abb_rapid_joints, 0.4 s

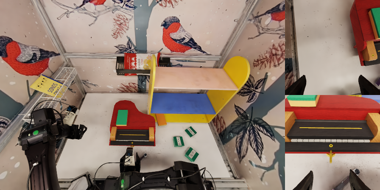R joints 91 117 86 -60 61 90, 144 70 135, 87 -1 -50, 0 -100 1, 59. L joints 27 63 78 -76 21 32, 236 356 283, 55 -10 -83, -17 -99 1, 85. Camera -50 21 875, 67 -1 -75, 0 -100 2
T_ROB_R: MoveAbsJ [91.0,116.5,85.7,-60.0,60.8,89.9], vmax, fine, tool0;
T_ROB_R: g_MoveTo 58.9;
T_ROB_L: MoveAbsJ [27.0,63.1,78.1,-75.8,21.0,32.0], vmax, fine, tool0;
T_ROB_L: g_MoveTo 85.0;

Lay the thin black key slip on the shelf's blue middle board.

T_ROB_R: MoveAbsJ [84.9,116.9,79.1,-42.1,60.4,78.2], vmax, fine, tool0;
T_ROB_R: g_MoveTo 58.5;
T_ROB_L: g_MoveTo 85.9;
